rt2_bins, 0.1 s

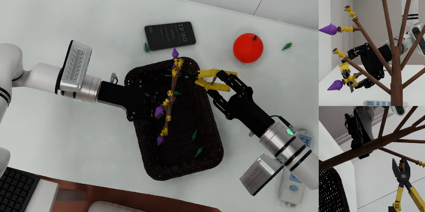R 402 -65 251, 55 82 -15, 45 -14 88, 48. L 335 43 222, 3 -98 -18, -100 -3 0, 15. Camera 145 -1 1005, 24 6 -97, 24 -97 0

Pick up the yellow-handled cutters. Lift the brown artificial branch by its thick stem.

0 128 128 128 128 128 128 84 128 128 128 128 128 128 255
